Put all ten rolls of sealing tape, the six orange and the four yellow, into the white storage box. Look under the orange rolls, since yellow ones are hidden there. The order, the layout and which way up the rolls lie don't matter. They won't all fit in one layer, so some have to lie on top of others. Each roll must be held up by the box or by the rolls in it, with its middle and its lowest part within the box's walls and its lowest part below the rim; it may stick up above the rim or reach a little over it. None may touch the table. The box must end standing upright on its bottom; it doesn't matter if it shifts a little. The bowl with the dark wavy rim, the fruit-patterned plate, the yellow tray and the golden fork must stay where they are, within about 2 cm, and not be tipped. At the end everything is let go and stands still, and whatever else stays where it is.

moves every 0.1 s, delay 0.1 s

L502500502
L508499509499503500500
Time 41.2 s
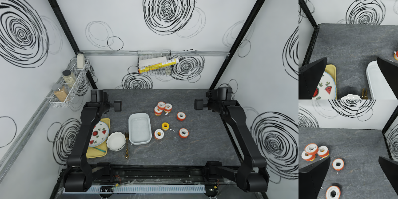C550 R588648369494563577600499508085 L439656368498567574600498504086

L517498519499506500500
L527497529499509500500
L538500536498511501500
L547503541497513501500
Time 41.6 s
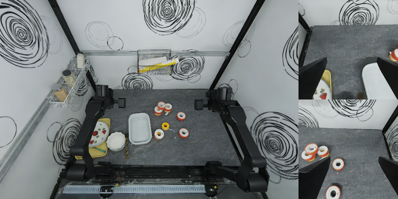C550 R588648369494564577600499508085 L449656378506569572600498493086

L557508543497515501500
L566514543496516501500
L574521540496517502500
L579526536497517502500
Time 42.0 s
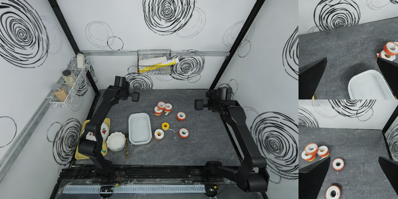C550 R588648369494564577600499508085 L474662395520573566596499472086

L582532529497517501500
L583536521497516501500
L581537512497516502500
L574538505497514502500
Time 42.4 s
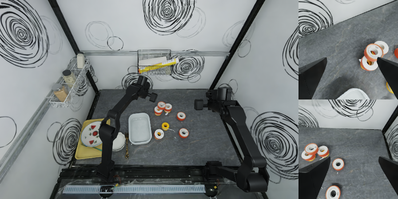C550 R588648369494564577600499508085 L507677404532576556587499451086

L564536500498512502500
L552531497498510501500
L539523496499508501500
L523514497499504500500
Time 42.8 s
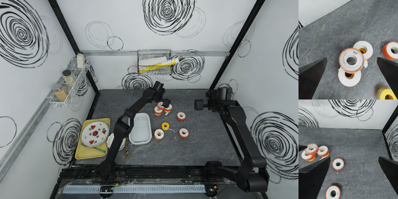C550 R588648369494564577600499508085 L529691403539579548578499438086

L509506499
hold
hold
hold
